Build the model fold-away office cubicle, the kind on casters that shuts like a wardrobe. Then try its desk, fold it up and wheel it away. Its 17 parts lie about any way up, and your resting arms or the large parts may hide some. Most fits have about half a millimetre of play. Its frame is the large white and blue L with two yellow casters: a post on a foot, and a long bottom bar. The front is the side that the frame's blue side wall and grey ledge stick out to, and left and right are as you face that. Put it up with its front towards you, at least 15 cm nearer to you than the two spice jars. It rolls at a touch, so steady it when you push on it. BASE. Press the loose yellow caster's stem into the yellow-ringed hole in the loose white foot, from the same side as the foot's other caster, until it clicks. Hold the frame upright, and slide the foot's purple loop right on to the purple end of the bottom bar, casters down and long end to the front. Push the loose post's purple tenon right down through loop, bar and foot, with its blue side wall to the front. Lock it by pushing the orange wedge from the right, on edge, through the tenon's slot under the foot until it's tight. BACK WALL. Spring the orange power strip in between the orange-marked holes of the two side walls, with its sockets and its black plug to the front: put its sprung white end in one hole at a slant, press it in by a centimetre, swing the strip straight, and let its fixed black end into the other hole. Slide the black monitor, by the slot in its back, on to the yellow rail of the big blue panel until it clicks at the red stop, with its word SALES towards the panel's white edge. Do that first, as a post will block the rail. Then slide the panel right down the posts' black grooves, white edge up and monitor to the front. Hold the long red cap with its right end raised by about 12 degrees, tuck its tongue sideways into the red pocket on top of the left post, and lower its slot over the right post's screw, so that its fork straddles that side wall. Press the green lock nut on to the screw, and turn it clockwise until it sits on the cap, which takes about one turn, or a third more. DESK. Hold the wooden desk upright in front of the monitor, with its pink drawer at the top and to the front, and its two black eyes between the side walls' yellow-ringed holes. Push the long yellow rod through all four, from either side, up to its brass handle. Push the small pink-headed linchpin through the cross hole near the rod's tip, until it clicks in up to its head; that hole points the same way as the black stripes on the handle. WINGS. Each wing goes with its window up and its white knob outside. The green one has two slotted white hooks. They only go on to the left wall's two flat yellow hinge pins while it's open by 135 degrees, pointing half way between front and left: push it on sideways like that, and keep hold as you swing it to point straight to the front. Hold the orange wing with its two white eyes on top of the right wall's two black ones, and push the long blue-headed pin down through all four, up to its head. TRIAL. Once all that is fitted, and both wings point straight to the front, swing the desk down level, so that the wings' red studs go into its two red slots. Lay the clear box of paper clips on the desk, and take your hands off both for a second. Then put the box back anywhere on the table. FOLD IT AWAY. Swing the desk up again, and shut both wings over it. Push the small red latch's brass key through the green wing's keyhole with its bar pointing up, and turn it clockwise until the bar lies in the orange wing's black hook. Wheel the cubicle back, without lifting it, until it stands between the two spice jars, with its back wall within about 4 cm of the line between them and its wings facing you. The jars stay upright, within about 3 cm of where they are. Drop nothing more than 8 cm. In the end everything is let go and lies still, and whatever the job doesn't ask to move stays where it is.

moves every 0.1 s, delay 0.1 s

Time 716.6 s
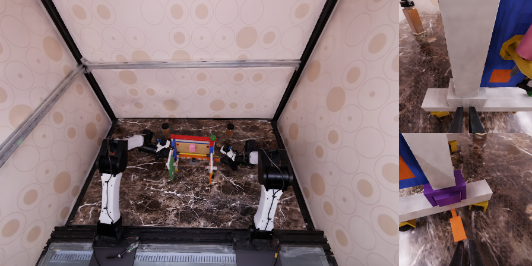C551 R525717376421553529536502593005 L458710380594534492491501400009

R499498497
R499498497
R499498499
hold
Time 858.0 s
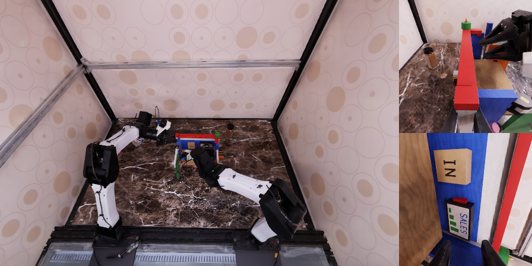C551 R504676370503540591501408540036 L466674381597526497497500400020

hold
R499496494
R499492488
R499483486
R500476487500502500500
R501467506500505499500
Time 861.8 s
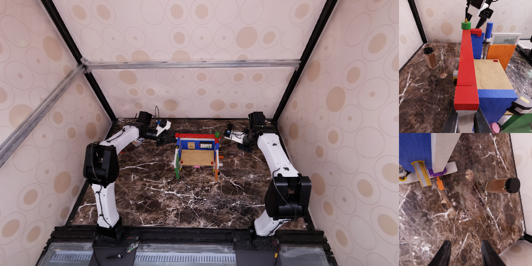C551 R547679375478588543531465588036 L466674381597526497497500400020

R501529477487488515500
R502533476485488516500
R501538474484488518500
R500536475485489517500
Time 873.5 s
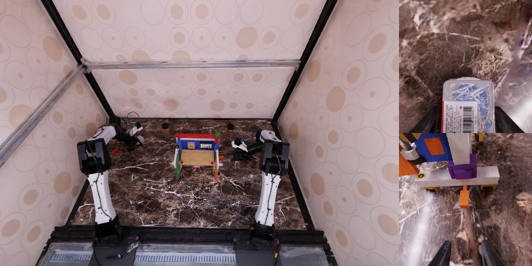C551 R542715380418557495501511599036 L394720411535586537575499434066

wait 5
L499498501
L500498501
L499498501
hold
hold
hold
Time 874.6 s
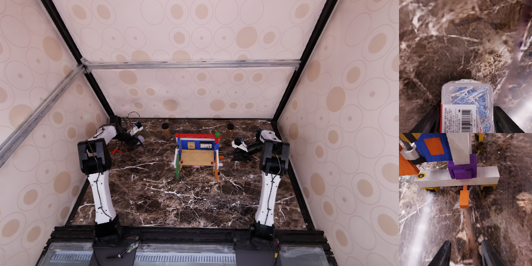C551 R542715380418557495501511599036 L394719411534586537575499433066

hold
L500500500500500500460
L500500500500500500460
L500500500500500500460
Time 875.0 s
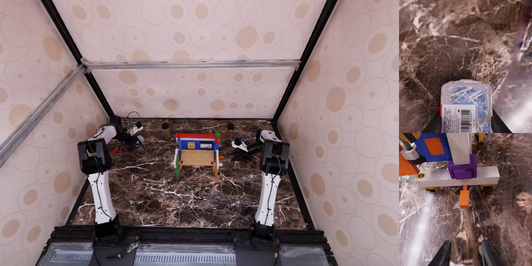C551 R542715380418557495501511599036 L394719411534586537575499433048

L500500500500500500460
L500500500500500500460
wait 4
L500492500
L500485500
L500478500
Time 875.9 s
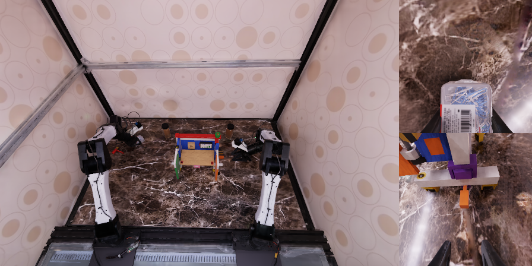C551 R542715380418557495501511599036 L394719412534586537575499433049

L500474498
L501479497
L501484496
L501487496
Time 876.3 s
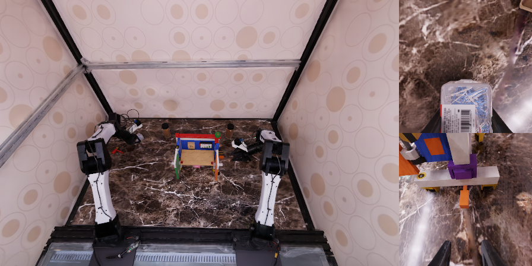C551 R542715380418557495501511599036 L394715412534586537575499433049

L500487498
L500486499
L500486500
L500486501
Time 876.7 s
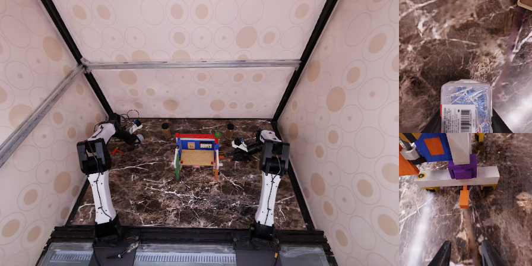C551 R542715380418557495501511599036 L395716411535587535575497433049

L500487502
L499489502
L500494502
hold
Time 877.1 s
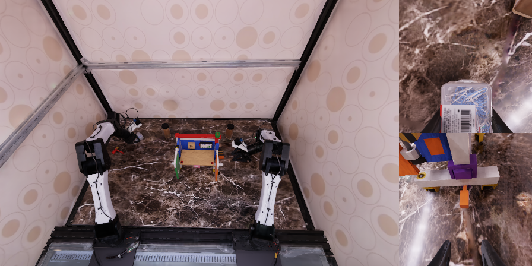C551 R542715380418557495501511599036 L394712411534586538575499433049

L500503500
L500504499
L500503499
L501503499
L500503500
L500503500
L500503499
L501503499
L501503500
L500503500
L500503500
L500503500
L501503500
L500503500
L501495493507498499490
L501487487515496497490
L503476483522494496490
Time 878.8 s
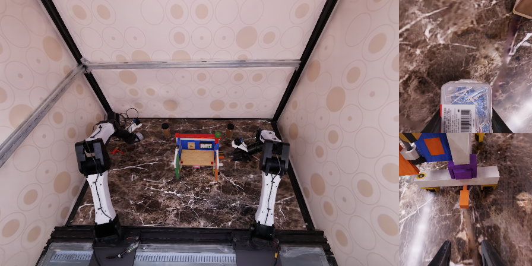C551 R542715380418557495501511599036 L396715406535586537575498434049

L500456495531493497490
L496445505537493498490
L496447505538493497490
L498452500537493497490
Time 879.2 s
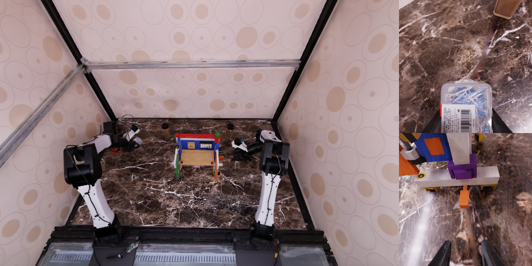C551 R542715380418557495501511599036 L397707399534574558580510441049

L499454496536493497490
L503448492536492497490
L506441490537492498490
L519434485532490499490
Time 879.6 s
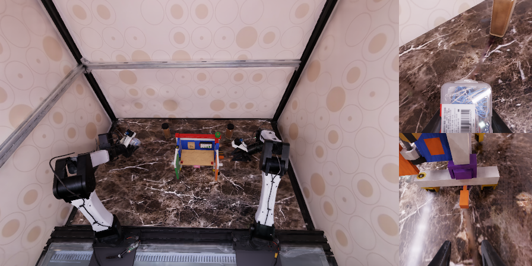C551 R542715380418557495501511599036 L399701391530556577585521451049

L531430482527489499490
L537437484519488500490
L532449486511487500490
L523465486504485499490
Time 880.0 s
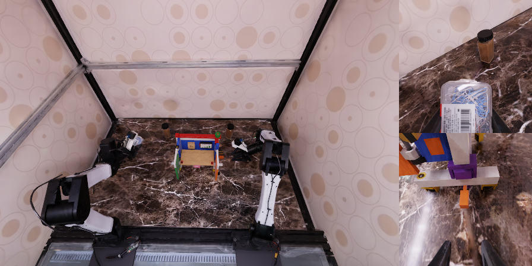C551 R542715380418557495501511599036 L412683385527539588587529461049

L510484488499486499490
L511491484496487499490
L514493482494486500490
L522488478493487500490
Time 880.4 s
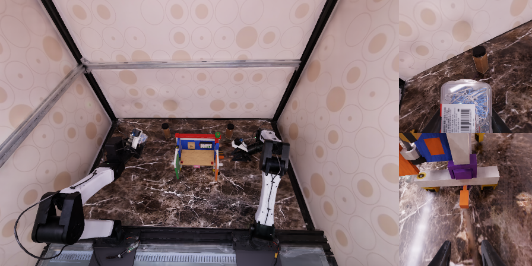C551 R542715380418557495501511599036 L420678380520541589590528467049

L515485484496488500490
L511480486497486500490
L512479485497485501490
L519476480496486501490
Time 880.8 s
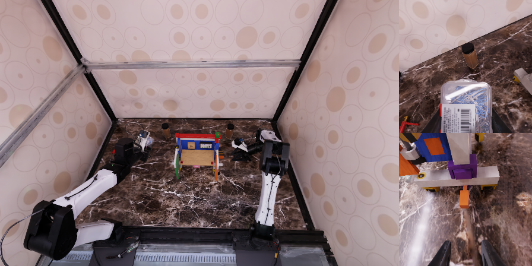C551 R542715380418557495501511599036 L430675374515548587592526470049

L512478485498488500490
L508478485498486500490
L510480482497485501490
L519476478496485501490
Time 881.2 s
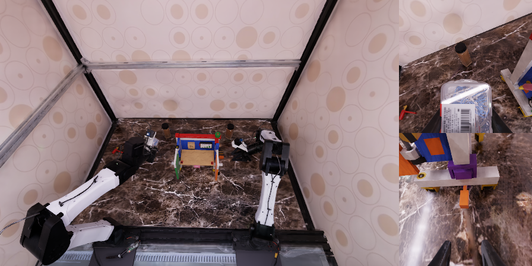C551 R542715380418557495501511599036 L439670367509553585593525474049

L512480484498487501490
L507484486497485502490
L508489484495484503490
L517484480495485503490
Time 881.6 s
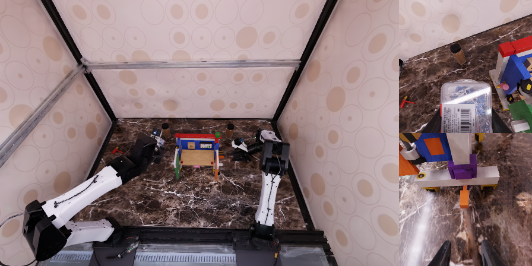C551 R542715380418557495501511599036 L447663362504556582595524479049

L511485484497487502490
L507486484497486503490
L508487483497486504490
L518482481497486504490
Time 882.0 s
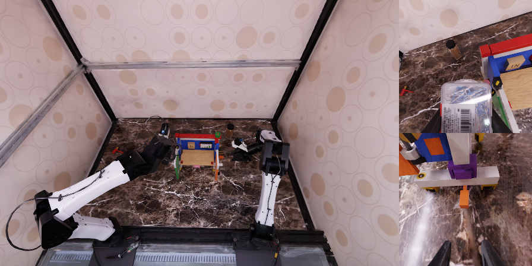C551 R542715380418557495501511599036 L456658356499561579596523484049

L511487485499488504490
L510493488497487503490
L513499490495487503490
L524498491494487502490
